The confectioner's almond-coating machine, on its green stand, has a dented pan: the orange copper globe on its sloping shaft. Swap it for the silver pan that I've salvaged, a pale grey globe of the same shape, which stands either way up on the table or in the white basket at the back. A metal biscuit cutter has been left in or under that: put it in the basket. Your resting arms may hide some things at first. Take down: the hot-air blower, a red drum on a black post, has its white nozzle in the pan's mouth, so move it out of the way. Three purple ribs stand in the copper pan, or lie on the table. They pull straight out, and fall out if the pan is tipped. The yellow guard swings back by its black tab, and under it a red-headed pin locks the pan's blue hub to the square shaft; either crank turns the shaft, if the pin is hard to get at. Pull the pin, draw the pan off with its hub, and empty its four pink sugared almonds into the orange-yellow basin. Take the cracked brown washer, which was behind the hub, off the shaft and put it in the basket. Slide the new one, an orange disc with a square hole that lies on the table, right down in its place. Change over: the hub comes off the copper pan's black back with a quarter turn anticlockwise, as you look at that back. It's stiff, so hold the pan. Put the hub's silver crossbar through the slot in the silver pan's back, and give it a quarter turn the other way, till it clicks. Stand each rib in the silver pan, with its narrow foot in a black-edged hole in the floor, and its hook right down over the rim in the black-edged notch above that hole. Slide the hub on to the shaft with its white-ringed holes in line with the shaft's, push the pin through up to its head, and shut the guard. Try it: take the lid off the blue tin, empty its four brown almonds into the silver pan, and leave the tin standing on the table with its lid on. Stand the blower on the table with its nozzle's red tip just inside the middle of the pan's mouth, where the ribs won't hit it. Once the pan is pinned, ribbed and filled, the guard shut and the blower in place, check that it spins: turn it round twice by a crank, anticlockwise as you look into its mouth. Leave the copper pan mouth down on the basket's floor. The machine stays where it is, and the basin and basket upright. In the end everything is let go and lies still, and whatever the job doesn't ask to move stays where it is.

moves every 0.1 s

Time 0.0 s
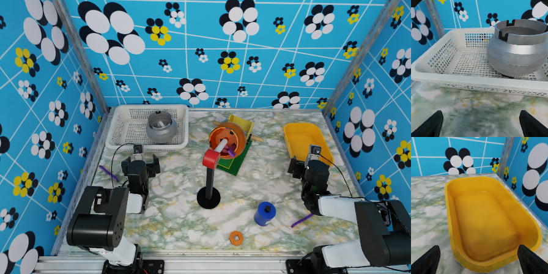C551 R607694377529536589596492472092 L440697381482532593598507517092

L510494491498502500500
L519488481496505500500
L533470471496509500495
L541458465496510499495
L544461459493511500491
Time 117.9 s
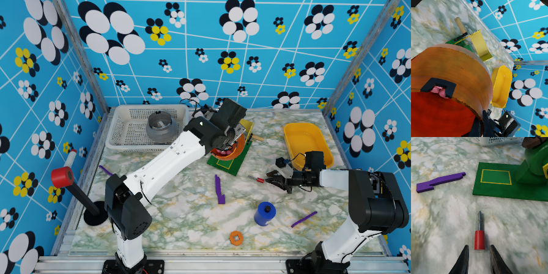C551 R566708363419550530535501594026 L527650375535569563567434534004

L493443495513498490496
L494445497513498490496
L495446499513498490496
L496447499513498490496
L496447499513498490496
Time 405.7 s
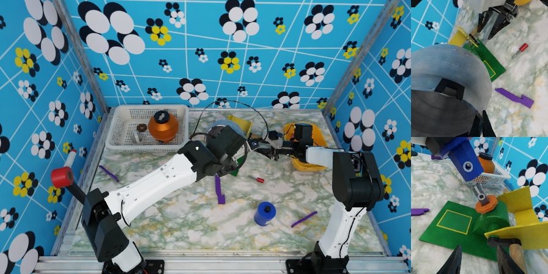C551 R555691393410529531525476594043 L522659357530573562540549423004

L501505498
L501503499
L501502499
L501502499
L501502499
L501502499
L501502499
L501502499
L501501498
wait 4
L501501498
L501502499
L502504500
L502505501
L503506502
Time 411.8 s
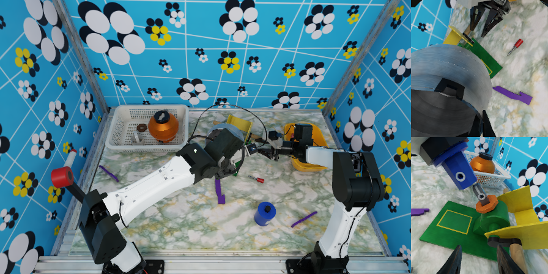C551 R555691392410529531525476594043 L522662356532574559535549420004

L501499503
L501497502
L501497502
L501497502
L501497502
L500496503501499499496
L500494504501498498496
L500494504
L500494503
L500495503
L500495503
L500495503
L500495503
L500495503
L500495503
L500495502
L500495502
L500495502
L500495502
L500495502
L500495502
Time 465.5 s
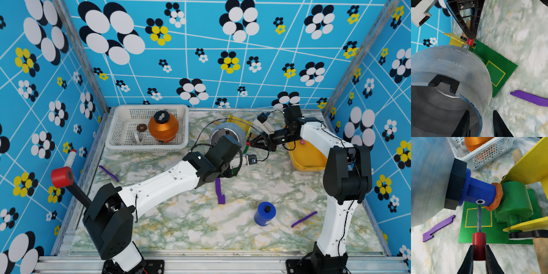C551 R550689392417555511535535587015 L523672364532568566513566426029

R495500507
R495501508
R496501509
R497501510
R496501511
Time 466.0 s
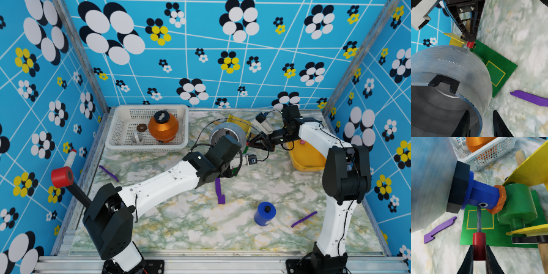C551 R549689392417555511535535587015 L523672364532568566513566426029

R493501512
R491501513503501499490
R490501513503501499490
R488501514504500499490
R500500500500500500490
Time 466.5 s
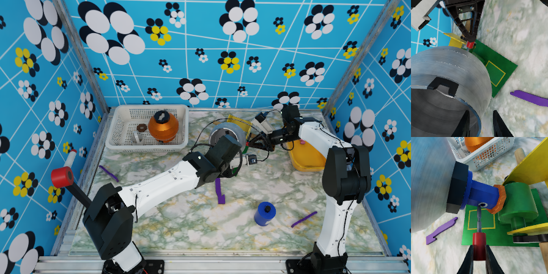C551 R548689392417555510536538585015 L523672364532568566513566426029

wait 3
R501501501
R503501504503499500490
R505501505505499500490
R505501504504499500490
R504501504503500500490
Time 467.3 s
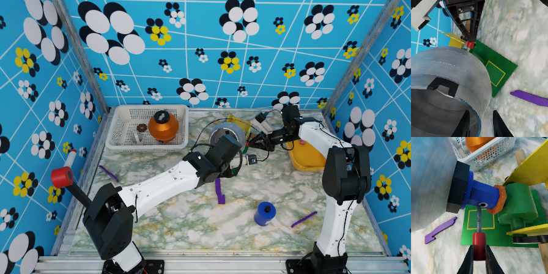C551 R548689392417555511535536586015 L523672364532568566513566426029

R503501504
R503501503
R504501504
R503501504
R503501504
R503501503
R504501504
R504501504
R504500504
R503500504
R503500504
R503500504
R504500504
R504500504
R503500503
R502500503
R502500503
R502500503
R502500503
R502500503
R502500503
R502501503
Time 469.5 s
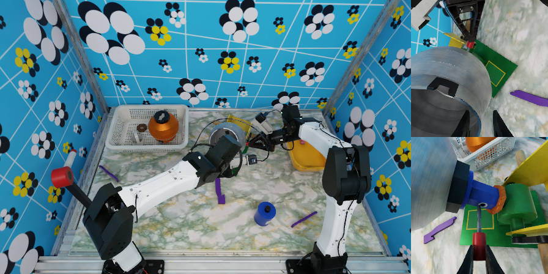C551 R549689392417555511535535587015 L523672364532568566513566426029

R501500502
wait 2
R499501501
R498501502
R496501502
R496501503
R497501503
R497501504
R497501504
R496501504
R496501505
R495501505
R494500502
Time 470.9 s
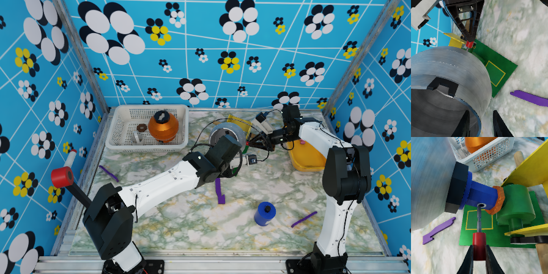C551 R549689392417555511535535587015 L523672364532568566513566426029

R494500503
R494500503
R493500503
R493500502
R492501501
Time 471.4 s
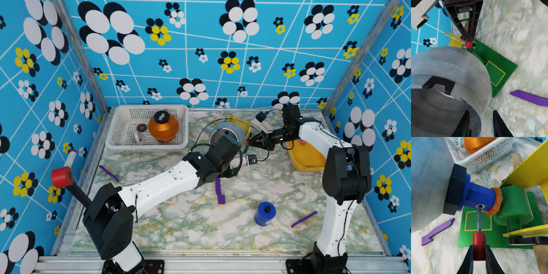C551 R549688393417554513536534587015 L523672364532568566513566426029

R490501501
R490502501
R490502500
R490502500
R489502500
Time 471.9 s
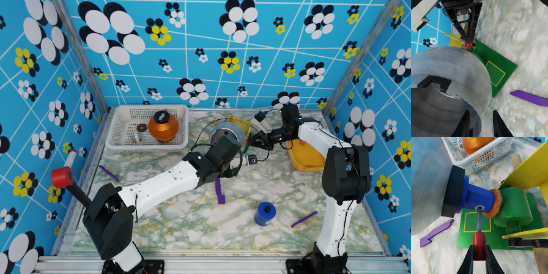C551 R548688394418555513537534587015 L523672364532568566513566426029

R488502500
R487502500
R488501499
R489500504
R490501504
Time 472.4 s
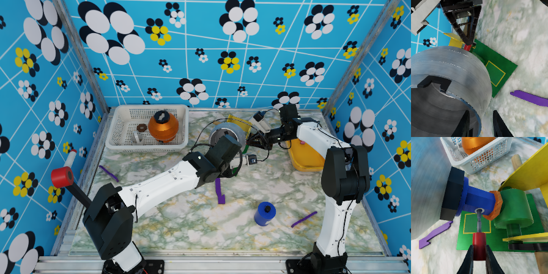C551 R547689394418556514537533587015 L523672364532568566513566426029

R488500505
R488501505
R489500504
R488500504
R488500505
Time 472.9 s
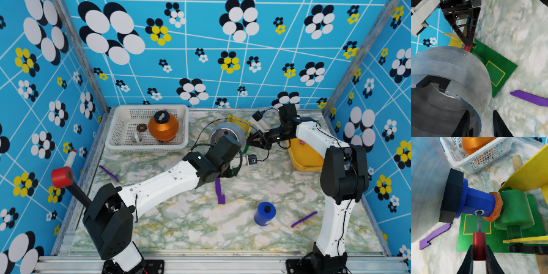C551 R546689394418556513537534586015 L523672364532568566513566426029

R487500505
R487500505
R486501506
R486501506
R486501506
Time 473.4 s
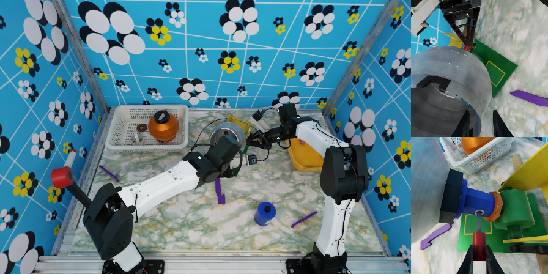C551 R546689394418556513537535586015 L523672364532568566513566426029

R485501506502498501490
R485501506502498501490
R487500506502498501490
R492500505
R493500505
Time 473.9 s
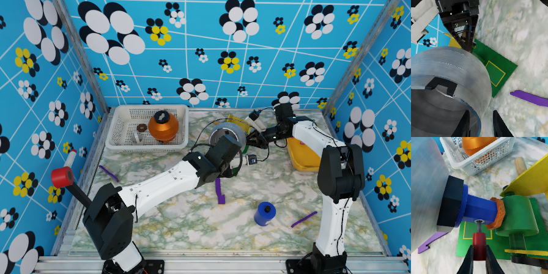C551 R543689395418556512536534587015 L523672364532568566513566426029

R493500505
R493500505
R493500504
R492500505
R492500505
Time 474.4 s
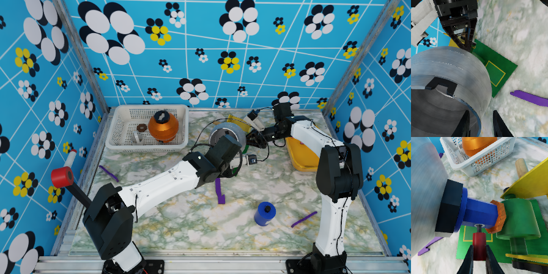C551 R542689396418556512536535587015 L523672364532568566513566426029

R491500505
R491500505
R491500505
R491500505
R492499505
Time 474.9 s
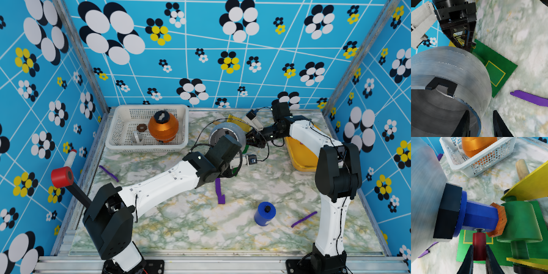C551 R540689396418556512536535586015 L523672364532568566513566426029

R492500505
R492500505
R492499505
R492500505
R492500505
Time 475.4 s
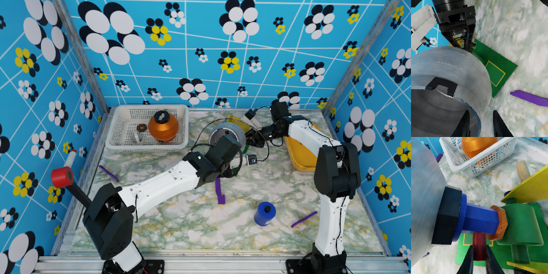C551 R539689397418556512536535586015 L523672364532568566513566426029

R492499505
R491499506
R491499506
R491500506
R491500506503499501490
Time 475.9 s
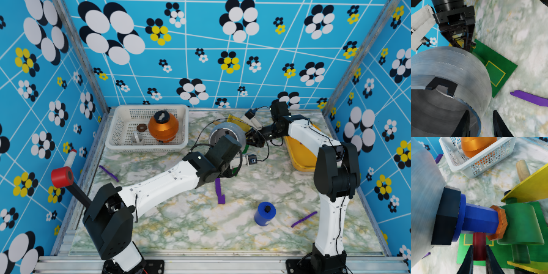C551 R539689397418556511537536586015 L523672364532568566513566426029

R491499506503499501490
R490500506503499501490
R490500506503499501490
R490500506503499501490
R490499506503499501490
R489500506503498501490
R489500506504498501490
R489500506504498501490
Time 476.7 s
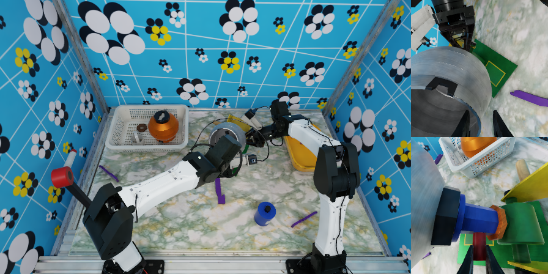C551 R539689397418556511537537585015 L523672364532568566513566426029

R489500506504498501490
R489499506504498501490
R489499507504499501490
R489500507504498501490
R500500500500500500490
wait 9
R500500500
hold
hold
hold
hold
hold
R500500500500500500514 L498489495501499499500
R500500500500500500511 L497478490502499498500
R500500500500500500509 L494472485502499499500
R502501499 L491466482503499498500
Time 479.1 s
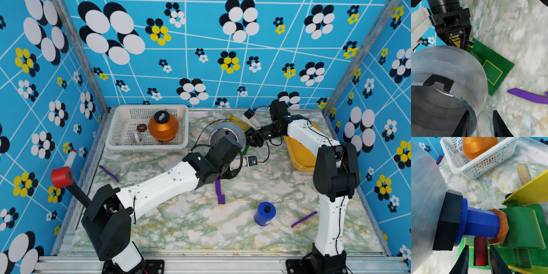C551 R538689397418556511536536586026 L523671361531569565512565425029

R517493497 L492467487504498498500
R530484496 L492475493503498498500
R542479503495506503493 L494483498502498499500
R552478511492512507493 L495488499
R553483525487518513486 L496487499
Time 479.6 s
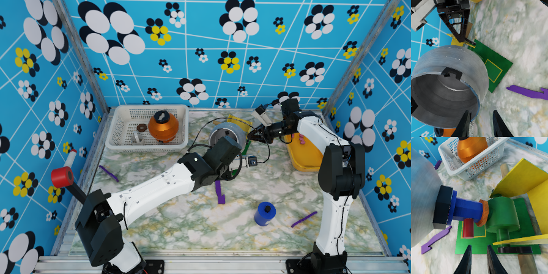C551 R550685400417553516541540582017 L521667359532568566513566426029

R550487535484522518489 L497486500503498499500
R539507547480519520493 L497486500503499499500
R531532556476515521500 L497486500503499498500
R514557557477509519500 L498486500503499498500
R501569551478506517500 L498486500503499498500
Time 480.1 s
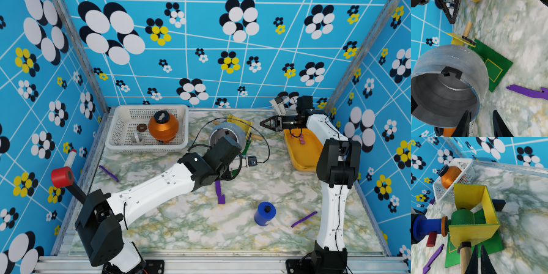C551 R565692422411537526545564563005 L521667359531568566513566426029

R496547530485503511500 L498486500503499498500
R497520515492502507500 L498486500503499498500
R498499504496501504500 L498486500503499498500
R499491503 L498486500502499498500
R500494501 L498493500501500499500
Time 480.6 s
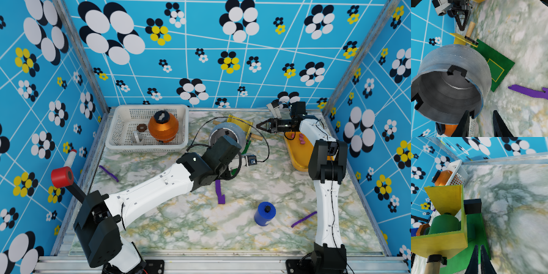C551 R564701427409533524541573555005 L521665359532567567515567427029

R500498499 L498502499499501501500
L497506499
L498507499
R500500498 L498507498
R500500497 L498507498
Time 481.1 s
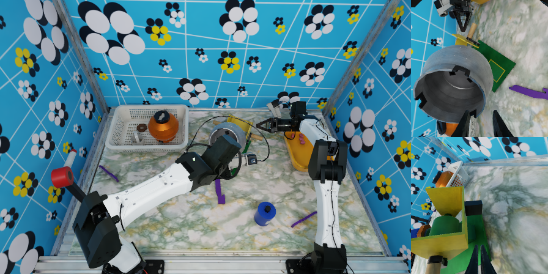C551 R564701427409532524540573555005 L521664359532566568515567427029

R500500498 L498506498
R501500498 L498506498
R501499498 L498507498
R501499498 L498507498
R500499498 L498507499
R501499498 L498506498
R501499498 L498506498
R500499498 L499506498
R501499498 L498506499
R501499498 L498507499
R501499498 L498506498
R501499498 L499506498
R501499498 L498506498
R500499498 L498506498
R500499498 L498507498
R500498499 L498506498
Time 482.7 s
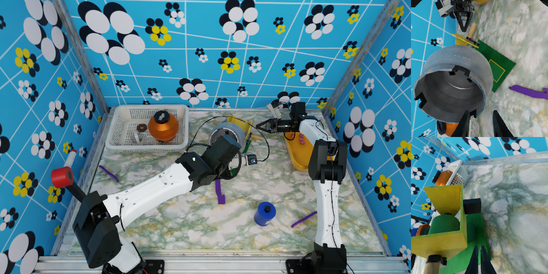C551 R564702427408532524540574554005 L521664359532566568515567427029

R501497499 L498506499
R501496500 L498507499
R500496499 L498506498
R500496499 L499506498
R501496499 L499506498
R501496500 L498506498
R500495500 L498506499
R492496504 L498506499
R484497508501499499500 L498506498
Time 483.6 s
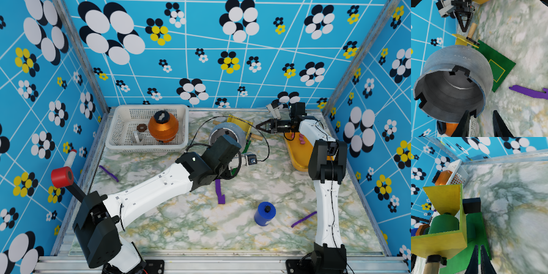C551 R563702427408532524540574554005 L521664359532566568515567427029

R478502508501499499500 L499507498
R476510509500500499500 L499506498
R485517506 L498506498
R494516504498502499500 L498506499
R498514500497502499500 L498506499
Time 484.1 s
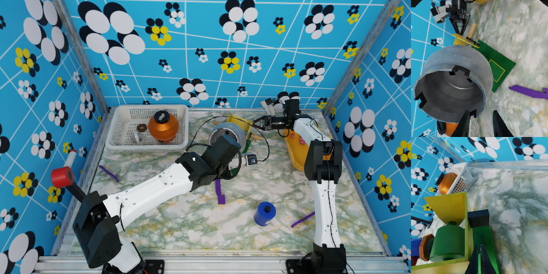C551 R556699429408531523539573556004 L521664359532566568515567427029

R498511498498501499500 L498506498
R497504497 L499506498
R496496497 L499506498
R495485495506500498500 L498506498
R494473495511498497500 L498506498
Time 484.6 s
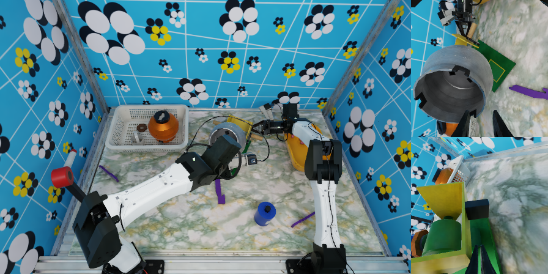C551 R556703425408532522539576552004 L521664359532566568515567427029

R495463495515498497500 L498506499
R493459495517497497500 L498506498
R492462491516497497500 L498506498
R490466489514496497500 L499506498
R490471487513496497500 L498506498
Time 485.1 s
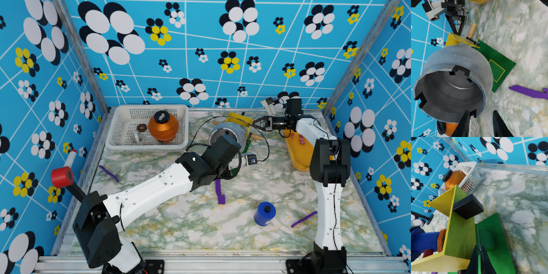C551 R554691422408531524539566564004 L521664359532566568515567427029

R489475486513497497500 L498506498
R489478483512497497500 L498506499
R489480482512497497500 L498507499
R489483482512498497500 L498506498
R489486483513498497500 L499506498
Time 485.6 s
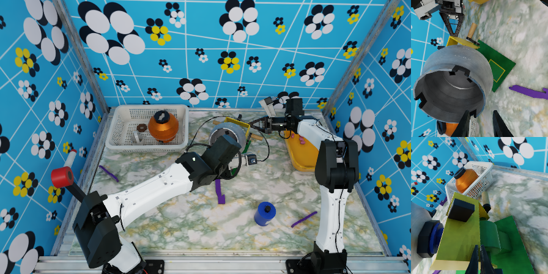C551 R550683413407530522536559572004 L521664359532566568515567427029

R491489486512499497500 L499506498
R493491490512500497500 L498506498
R495493493511501497500 L498506499
R496494493511501497500 L498507499
R496496497509501497500 L498506498
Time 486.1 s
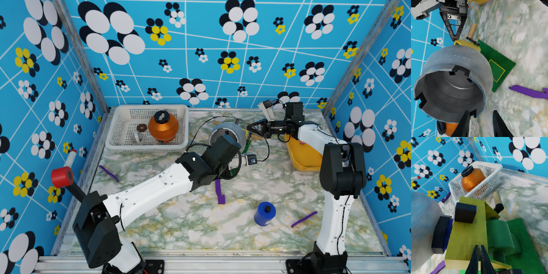C551 R547681407407529523535551578004 L521664359532566568515567427029

R496498499506501497500 L499506498
R497500502504501497500 L499506498
R499502502503501497500 L498506499
R508495505502501498500 L498506499
R517487508 L498506498
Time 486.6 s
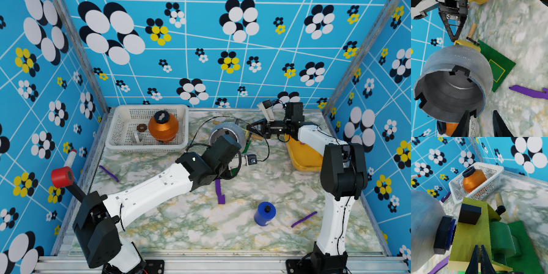C551 R547680407407529523535549580004 L521664359532566568515567427029

R524481509 L499506498
R527478510 L498506498
R522489507 L498506499
R513499503 L498507499
R505507501497500499500 L498507498
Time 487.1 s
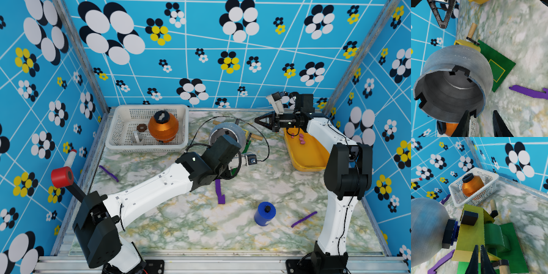C551 R554672409408529525536547581004 L521664359532566568515567427029

R502507501 L499506498
R500507502 L499506498
R498509502500500500500 L498506498
R499508502 L498506499
R499508502 L498506499
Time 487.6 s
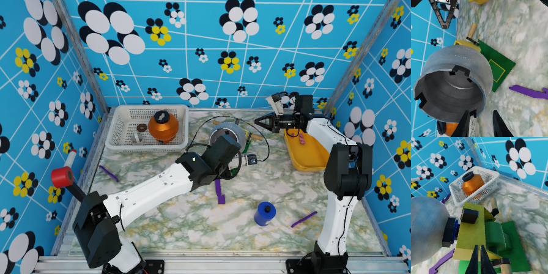C551 R554673409407529525536547580004 L521664359532566568515567427029

R499507503 L499506498
R499506503 L499506498
R499506502 L499506498
R499507502 L498506499
R500507502 L498507499
R500507502 L499506498
R500506502 L499506498
R500507502 L499506498
R500507502 L499506499
R500507502 L499506498
R500507502 L499506498
R500507502 L499506498
R500506502 L499506498
R500507502 L499506498
R500507502 L499506498
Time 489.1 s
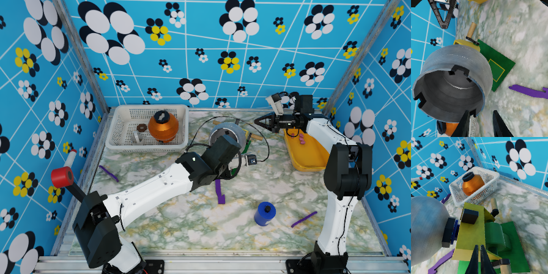C551 R554673409407528525536547581004 L521665359532567567514567427029

R500507502 L499505498
R500507502 L499505499
R500507502 L500503499
R500506502
R500506502
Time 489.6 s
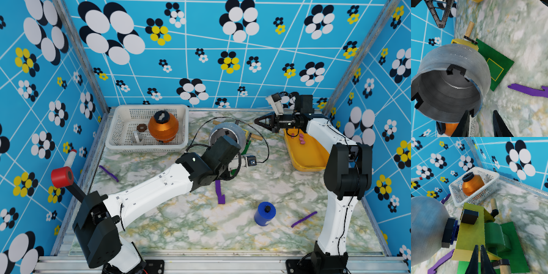C551 R554673409407528525536547581004 L520666358531568567513567426029

R500507501
R500507501
R500507501
R500506501
R500506502
R500505501
R500505501
R500504501
R500504501
R508509488500498494500
R515514475502496489500
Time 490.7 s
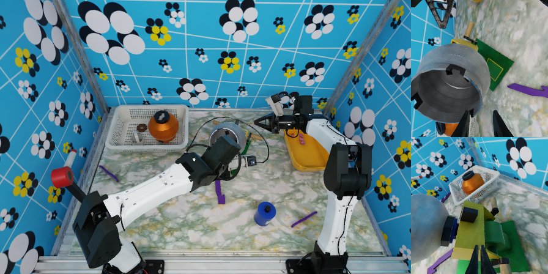C551 R554675408407530523535546581004 L520666358531568567513566426029

R522517454506491480505
R526516437510488474505
R529509427513484469508
R528504422515480468506
R526506423515476467509
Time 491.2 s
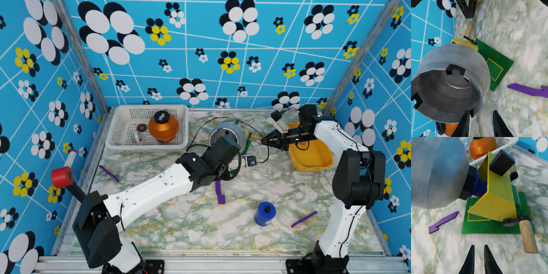C551 R560681387417554514532526591014 L520666358531568567513566426029

R525513422512475466506
R527516423510474466509
R529515425510474466506
R529513427509473466509
R529512428509473466506
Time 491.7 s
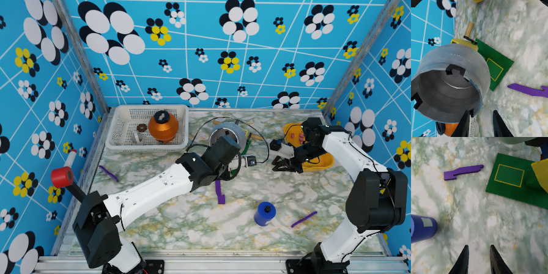C551 R567687360440580503509504599028 L520666358531568567513566426029

R531513430508474466508
R533514431507474466506
R535514434507475466505
R536515437507475466500
R537517442507476466500
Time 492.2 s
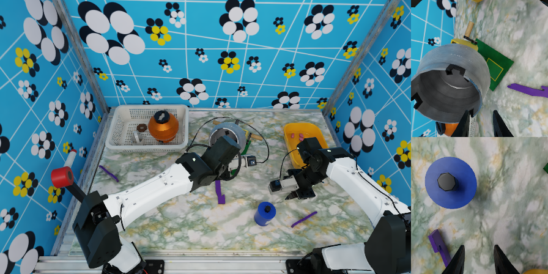C551 R574693335474597500477494597035 L520666358531568567513566426029

R537520447508477465500
R537527455508480464500
R538532463508482463500
R531521480507490472500
R524507495506497482500
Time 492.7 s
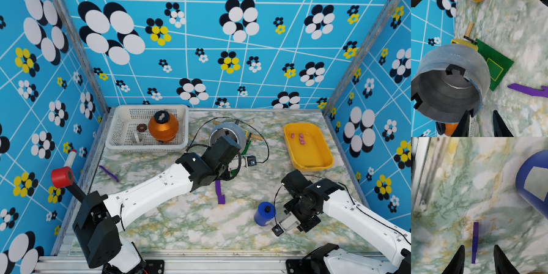C551 R582706317509599504449501586036 L520666358531568567513566426029

R516496505506501490500
R512495504504502494500
R510495500502501496500
R509496497501501497500
R508496496501501497500
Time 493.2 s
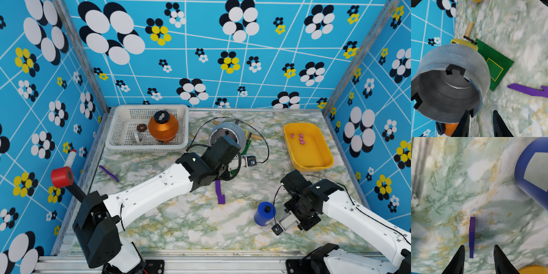C551 R583705319512599508450499586036 L520666358531568567513566426029

R509496496501501497500
R509496496500501496500
R510497496500501496500
R509497496500501496500
R509497495500501496500
R509497495500500496500
R510497495500501496500
R510497496499501496500
R510497496500501496500
R509497495500500496500
R509497495500500496500
R509497495499500496500
R510497496499501496500
R510497496500501496500
R509497496500500496500
R509497495500500496500
R509497495499500496500
R510497495499501496500
R510497496499501496500
R509497495499500496500
R509497495499500496500
R509497495500500496500
R510497496500500496500
R510497496500500496500
R510497496499500496500
R509497495499500496500
R509497495499500496500
R510497495500500496500
R510497495500500496500
R510497495499500496500
R509497496499500496500
R509497496499500496500
R509497496499500496500
R509497496499500496500
R509497496499500496500
R509497495499500496500
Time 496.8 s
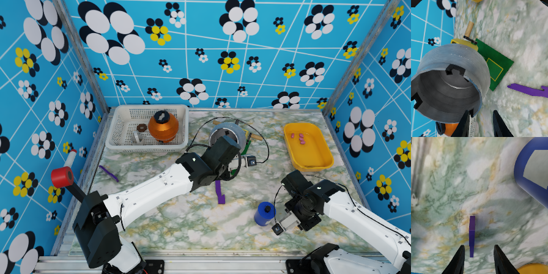C551 R584705319512599509450499587036 L520666358531568567513566426029

R507497496499500497500
R505497497
R503498498
R503498498
R505504499501502498500
R507510499502503498500
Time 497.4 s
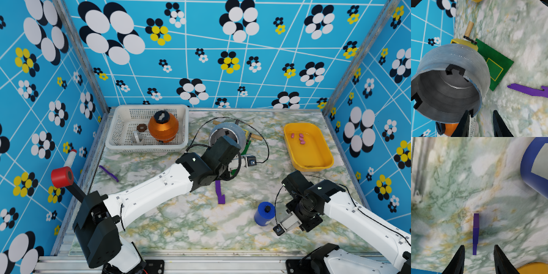C551 R585706318515599508451500587036 L520666358531568567513566426029

R508518499501505498500
R506521500501505499500
R504522503502505499500
R503524504502505500500
R501516505502504500500
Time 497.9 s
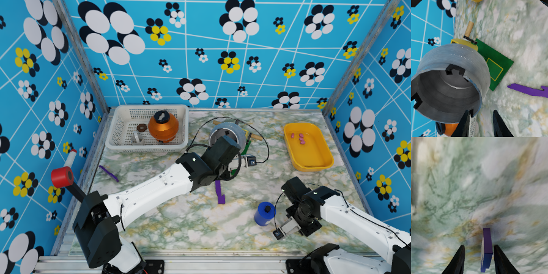C551 R588714317517598505455503589036 L520666358531568567513566426029

R500508506503503501500
R497503506503502501500
R497503504501501502500
R498503501
R499503500
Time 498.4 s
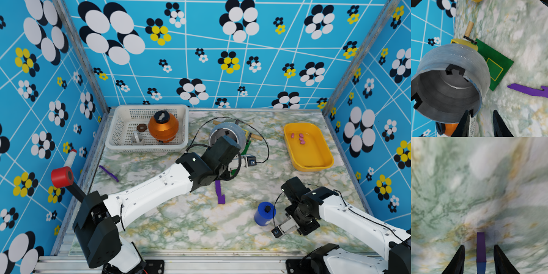C551 R587715319516598507456501590036 L520666358531568567513566426029

R499502500
R499502499
R499502499500500500464
R499502499500501500464
R499502499500501500486
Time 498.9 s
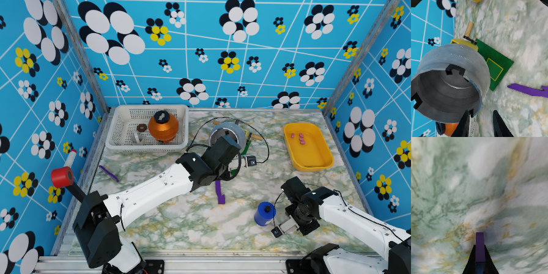C551 R587715319516598508456500590008 L520666358531568567513566426029

R500502499499501500493
R500502499499501500493
R500502499500500500493
R500485500500501500493
R501468501501501499493
R508452506502503503493
R515444511502505507493
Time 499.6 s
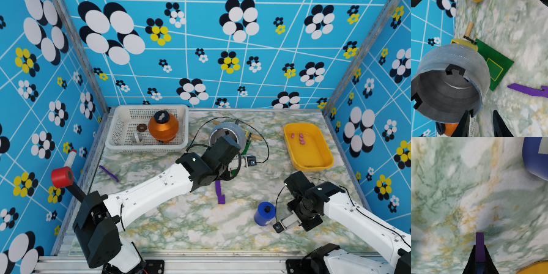C551 R587708321515598510457498590008 L520666358531568567513566426029

R516458518499508507493
R508474524496506506493
R501486531495506506493
R497491527497505505493
R494494531500507503493
